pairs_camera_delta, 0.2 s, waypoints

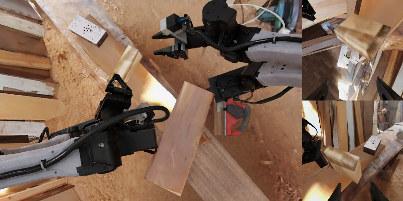R 17 -169 581, -94 7 32, -2 -99 14, 43. L -107 -36 535, -12 -76 64, -42 62 66, 75. Camera 717, -4 -5 -100

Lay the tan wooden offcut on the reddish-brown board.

R: position x=-5 y=+15 z=+33 rotation rx=-1.4 ry=-0.9 rz=-3.1 grip=-1 | L: position x=+32 y=+9 z=+30 rotation rx=+0.9 ry=-11.4 rz=+13.6 grip=-1
